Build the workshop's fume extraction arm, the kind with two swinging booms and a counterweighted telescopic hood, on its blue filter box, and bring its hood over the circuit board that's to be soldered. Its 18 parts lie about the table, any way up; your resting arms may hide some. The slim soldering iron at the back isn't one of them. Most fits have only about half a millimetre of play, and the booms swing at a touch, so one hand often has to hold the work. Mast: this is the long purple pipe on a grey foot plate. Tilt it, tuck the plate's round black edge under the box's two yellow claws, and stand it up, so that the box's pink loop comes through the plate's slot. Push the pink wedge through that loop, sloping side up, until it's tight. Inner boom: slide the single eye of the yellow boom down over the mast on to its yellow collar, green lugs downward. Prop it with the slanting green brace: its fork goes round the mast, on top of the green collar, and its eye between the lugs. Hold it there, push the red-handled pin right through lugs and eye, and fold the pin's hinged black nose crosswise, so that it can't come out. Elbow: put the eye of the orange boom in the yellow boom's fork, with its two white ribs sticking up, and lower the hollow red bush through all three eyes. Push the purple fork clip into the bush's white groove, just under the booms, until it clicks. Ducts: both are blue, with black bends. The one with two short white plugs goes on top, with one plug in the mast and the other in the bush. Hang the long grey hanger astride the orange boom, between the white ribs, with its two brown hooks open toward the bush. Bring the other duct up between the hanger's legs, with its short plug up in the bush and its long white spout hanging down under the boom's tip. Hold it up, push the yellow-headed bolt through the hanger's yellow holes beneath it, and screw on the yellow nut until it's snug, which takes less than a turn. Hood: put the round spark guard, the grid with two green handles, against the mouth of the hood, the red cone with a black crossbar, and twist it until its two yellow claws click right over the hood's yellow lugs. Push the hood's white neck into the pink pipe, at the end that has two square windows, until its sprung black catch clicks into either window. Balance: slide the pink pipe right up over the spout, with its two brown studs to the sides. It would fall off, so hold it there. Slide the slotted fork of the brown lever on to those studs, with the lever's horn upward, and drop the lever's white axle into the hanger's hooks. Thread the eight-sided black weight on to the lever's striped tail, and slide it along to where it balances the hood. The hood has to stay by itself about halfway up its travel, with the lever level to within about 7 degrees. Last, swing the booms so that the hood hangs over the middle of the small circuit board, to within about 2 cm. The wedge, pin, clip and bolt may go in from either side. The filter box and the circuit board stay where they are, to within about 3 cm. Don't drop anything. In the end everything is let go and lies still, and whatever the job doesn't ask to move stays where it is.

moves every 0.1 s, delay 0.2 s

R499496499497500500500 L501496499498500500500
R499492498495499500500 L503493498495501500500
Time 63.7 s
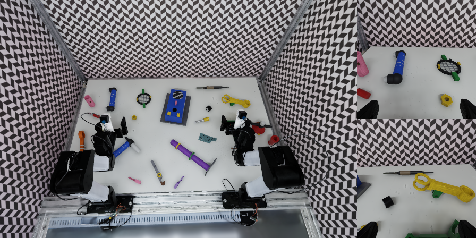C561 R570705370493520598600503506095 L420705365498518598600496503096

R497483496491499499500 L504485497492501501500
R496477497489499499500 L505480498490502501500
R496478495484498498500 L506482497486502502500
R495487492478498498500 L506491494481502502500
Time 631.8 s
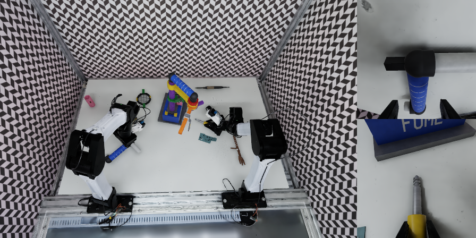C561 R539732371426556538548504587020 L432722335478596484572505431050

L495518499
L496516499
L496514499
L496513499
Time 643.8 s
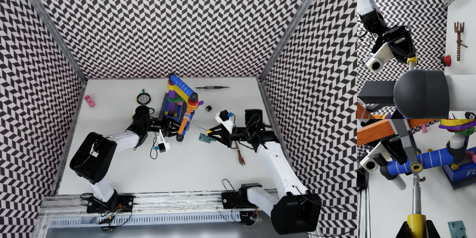C561 R533682333413543524537525590020 L508683338599503487497600503030

L500497501
hold
hold
hold
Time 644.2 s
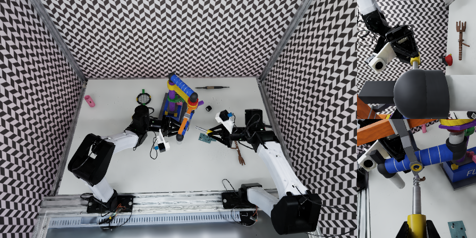C561 R533682333413543524537525590020 L508682338599503488497600503030

L500499500
L500498500
L500497500
L501496499
L501496499
L501497499
L500498499
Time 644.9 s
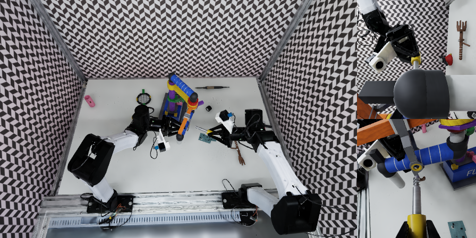C561 R533682333413543524537525590020 L508681338599503488497600504030

hold
hold
hold
L500498499
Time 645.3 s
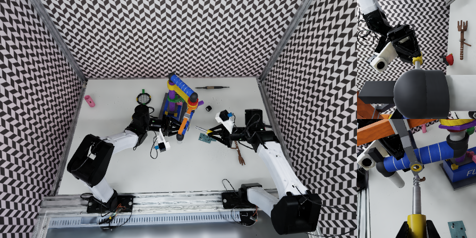C561 R533682333413543524537525590020 L508680338599503488497600504030

L500496499
L500494499
L500494500
L500496500
L500498500
hold
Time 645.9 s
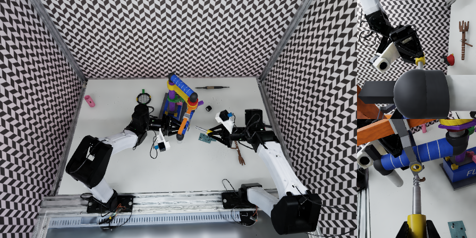C561 R533682333413543524537525590020 L508679338599503488497600504030

hold
L500497500
L500495500500500499490
L500493500
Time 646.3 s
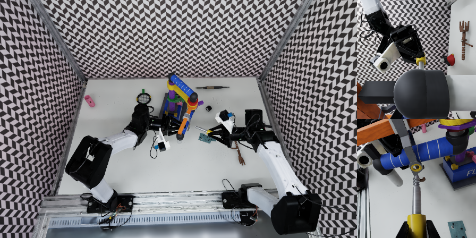C561 R533682333413543524537525590020 L508678338599503488497600504030

L500493500
L500493501
L500495501
L500498500
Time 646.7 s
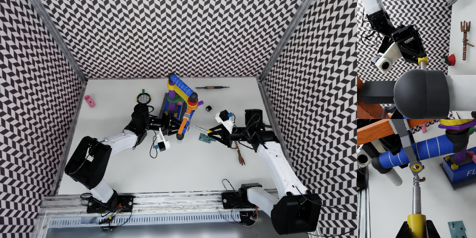C561 R533682333413543524537525590020 L508677338599503488498600504030

L500498500
L500498500
L499498500
L500498500
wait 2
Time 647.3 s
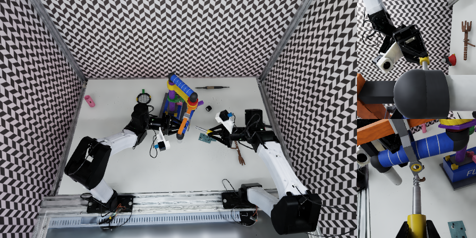C561 R533682333413543524537525590020 L508677338599503488498600503030

hold
R497502501500499499490
R495503503
R494503503
R494501505
R493499506502500499490
